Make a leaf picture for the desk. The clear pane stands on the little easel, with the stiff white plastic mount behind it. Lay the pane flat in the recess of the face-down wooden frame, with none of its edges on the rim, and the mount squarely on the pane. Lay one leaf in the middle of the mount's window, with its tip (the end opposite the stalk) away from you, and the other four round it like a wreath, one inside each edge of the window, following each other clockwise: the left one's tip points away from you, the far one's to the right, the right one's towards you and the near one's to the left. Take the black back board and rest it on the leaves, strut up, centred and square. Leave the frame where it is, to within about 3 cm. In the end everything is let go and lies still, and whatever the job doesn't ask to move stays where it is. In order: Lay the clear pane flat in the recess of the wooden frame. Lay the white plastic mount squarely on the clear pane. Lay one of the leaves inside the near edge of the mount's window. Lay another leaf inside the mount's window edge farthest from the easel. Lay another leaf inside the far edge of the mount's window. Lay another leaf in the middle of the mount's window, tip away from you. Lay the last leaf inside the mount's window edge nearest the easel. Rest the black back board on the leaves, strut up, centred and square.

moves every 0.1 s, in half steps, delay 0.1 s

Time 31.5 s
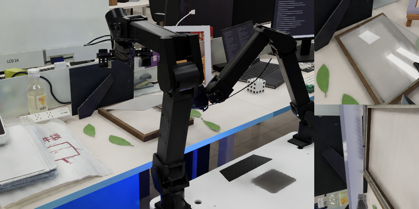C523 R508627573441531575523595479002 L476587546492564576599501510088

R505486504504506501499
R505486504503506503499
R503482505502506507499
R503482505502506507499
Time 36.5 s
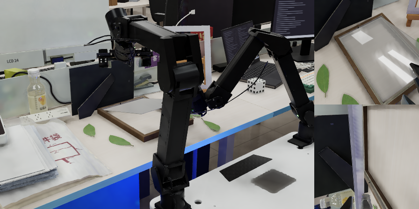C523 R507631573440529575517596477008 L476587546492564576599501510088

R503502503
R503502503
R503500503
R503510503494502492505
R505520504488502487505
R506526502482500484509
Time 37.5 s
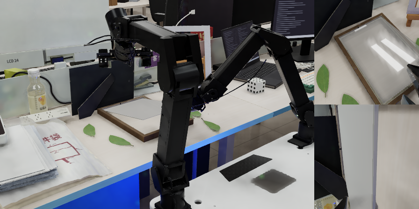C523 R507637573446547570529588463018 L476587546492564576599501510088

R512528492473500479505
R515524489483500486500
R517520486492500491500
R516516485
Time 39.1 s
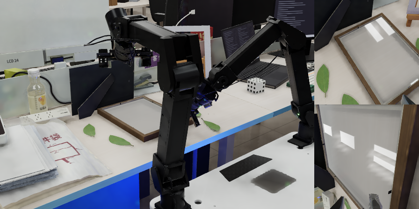C523 R518633564447558562539581456024 L476587546492564576599501510088

R540472546524486497500
R544474549525482498500
R538478544523482498500
R534476543523480498506
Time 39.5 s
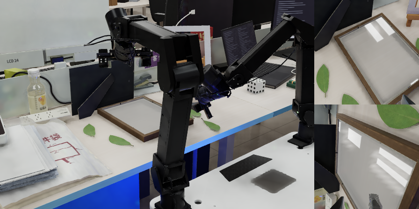C523 R528628574443550565543586472024 L476587546492564576599501510088

R537478546524478497506
R534480543523480498500
R533478542523480498500
R536478544524478497500
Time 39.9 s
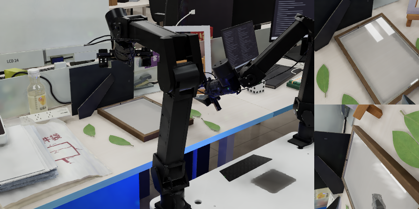C523 R535624583436541565546588489029 L476587546492564576599501510088

R533480542523480498500
R530480542524478497500
R531478546525476498500
R525478541523478498500
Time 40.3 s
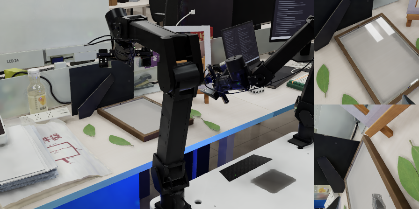C523 R544620594428532562547588509029 L476587546492564576599501510088

R523478541523476498500
R526478546525474498500
R524482540523478498500
R520478538523476498505
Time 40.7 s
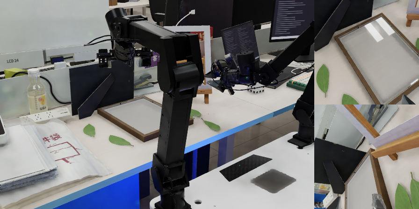C523 R549617603423525558546586524029 L476587546492564576599501510088

R522478548525474498505
R517480541523478498500
R514476542524476500500
R516474549525474498500
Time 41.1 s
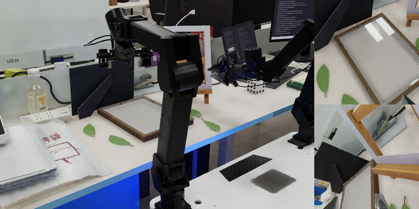C523 R554613614415517550542580543034 L476587546492564576599501510088

R516478543523478498500
R513480543523476498500
R513480552524474500500
R513480546521478500500
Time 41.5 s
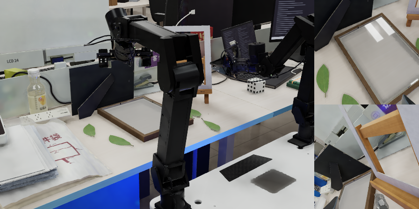C523 R558609624411512543537574557034 L476587546492564576599501510088

R513478543523476498500
R513478552525476498500
R514484547523478498500
R513484546521478500500
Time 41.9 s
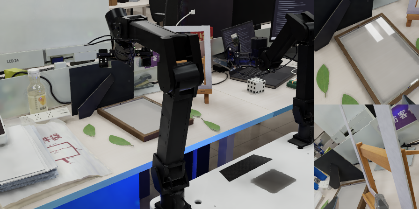C523 R561605636406507534530564571034 L476587546492564576599501510088

R513482546521478500500
R514484544520480499500
R507490522513486498500
R507494517508488499500
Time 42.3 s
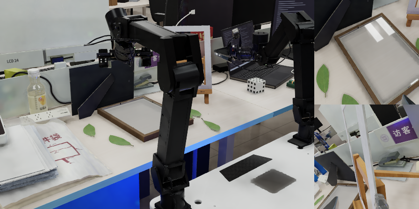C523 R564602646403503524521553582034 L476587546492564576599501510088

R507496519507488498500
R508496521507488498500
R507496517507490498500
R504500511504492498500
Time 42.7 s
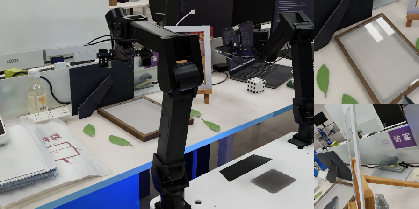C523 R565600651402502518517547586034 L476587546492564576599501510088

R505500510503492500500
R505500510503492500500
R505498510503494500500
R505496510503494500500
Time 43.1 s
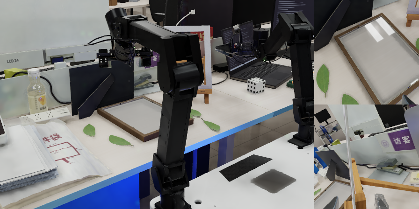C523 R565600653401501515514545588034 L476587546492564576599501510088

R503498505
hold
R500504497
R500504497
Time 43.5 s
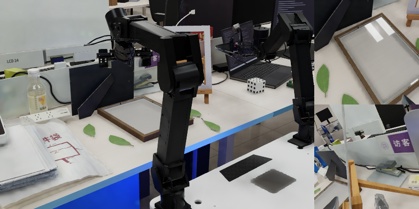C523 R566599654401501514513544589034 L476587546492564576599501510088

R500504497
hold
hold
hold
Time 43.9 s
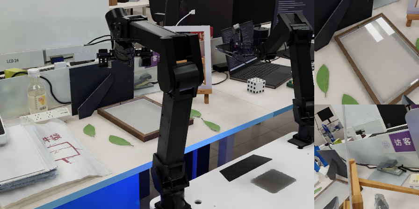C523 R566599654401501513512544589034 L476587546492564576599501510088

hold
hold
R481500497501486498500
R463500491501472498500
R452502488501470498500
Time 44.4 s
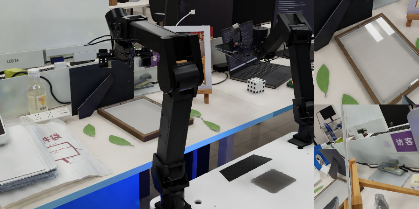C523 R563599655400502506506543590034 L476587546492564576599501510088

R449502485500474500500
R457500492500486500500
R463500494
R479500497500498500466
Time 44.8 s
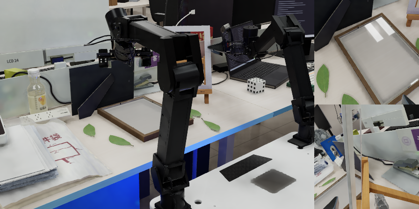C523 R555599652400502493494543590034 L476587546492564576599501510088

R492500501500502500466
R497500503500502500481
R499500504
hold
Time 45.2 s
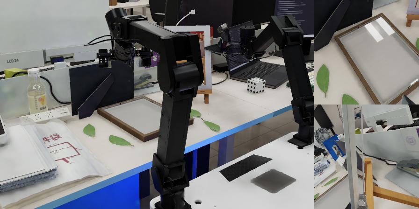C523 R553600652400502492494544590002 L476587546492564576599501510088

hold
R500488500504502501499
R501476498507502501499
R500454484507502501499
R501432472507502501499
R495440448511496502499
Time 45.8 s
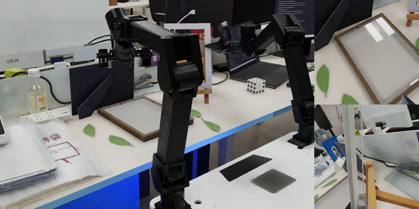C523 R553595651400502494495542591002 L476587546492564576599501510088

R489460434516494503499
R483476432516492503499
R481476430522492506499
R481480428526492507499
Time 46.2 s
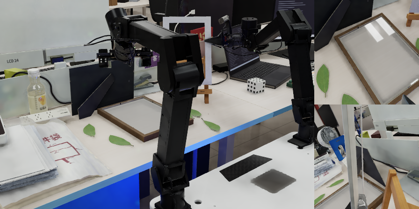C523 R551588639400501490491534594002 L476587546492564576599501510088

R478484425529490507499
R487486448520492504499
R487488448520494504499
R483490437524492505499
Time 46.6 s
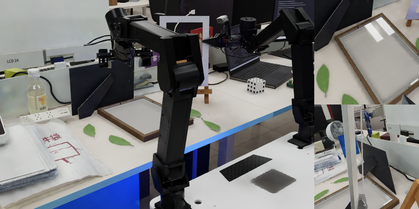C523 R548586627401500485485521597002 L476587546492564576599501510088

R476486424529490507499
R484488449520492504499
R484492451522492506499
R479500442526490507499
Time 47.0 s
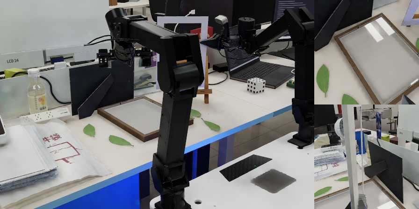C523 R544585616402499479479506598002 L476587546492564576599501510088

R479496442526490507499
R476498445533488508499
R473504442537488509499
R469514444540484509499
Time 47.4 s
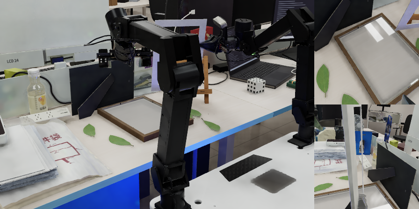C523 R540585605404499472472487595002 L476587546492564576599501510088

R471516451540484509499
R472520462542484510499
R470522468543484508499
R470526474543482508499
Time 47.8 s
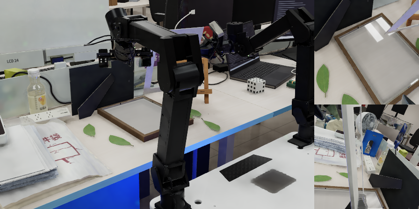C523 R533589596408503462464459584002 L476587546492564576599501510088

R472528478542482510499
R473532482542482510499
R473532482542480510499
R473532485542480510499
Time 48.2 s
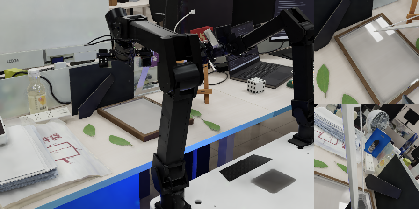C523 R527594594411509456460439568002 L476587546492564576599501510088

R475536489540478509499
R477536490540480509499
R477536490539480510499
R475534489540480511499
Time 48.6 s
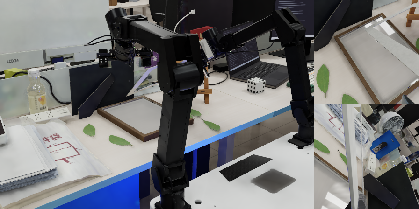C523 R522601593416518449457422545002 L476587546492564576599501510088

R474534490539480510499
R474534490540480509499
R475534492540480509499
R477534490539480510499
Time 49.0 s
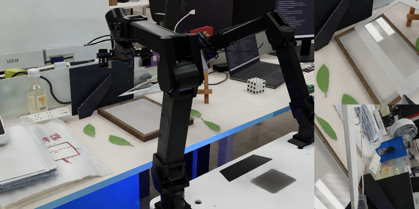C523 R515609593421529446458410513002 L476587546492564576599501510088

R477534490538480512499
R475532492538480512499
R474530493537482509499
R485516492523488507499
